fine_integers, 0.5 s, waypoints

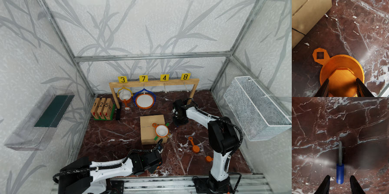R 383 -175 29, 14 3 -99, 19 -98 -1, 29. L 131 24 42, 31 -36 -88, -71 -70 4, 42. Camera -54 50 869, 65 1 -76, -2 -100 -3
38297,-17524,2945,-30984,-2921,-2208,2946,13127,2421,4173,26350,-10832,6350,4163

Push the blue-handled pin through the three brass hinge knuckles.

38122,-17526,1444,-31006,-2984,-2207,2994,13129,2402,4175,26338,-10841,6352,0
